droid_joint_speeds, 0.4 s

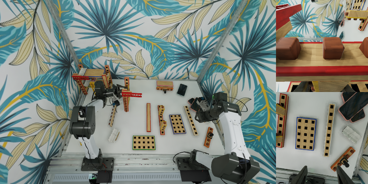R joints -17 67 70 -75 -7 -26, 231 -352 199, 30 5 -95, 17 -98 1, 53. L joints -1 106 63 40 78 92, 422 134 240, 20 -98 -2, -3 1 -100, 43. Camera -114 65 896, 62 -2 -78, -1 -100 2

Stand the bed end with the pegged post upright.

[0.00, 0.00, 0.00, 0.00, 0.00, 0.00, 0.43, 0.00, 0.16, -0.13, 0.27, 0.00, -0.02, 1.00]
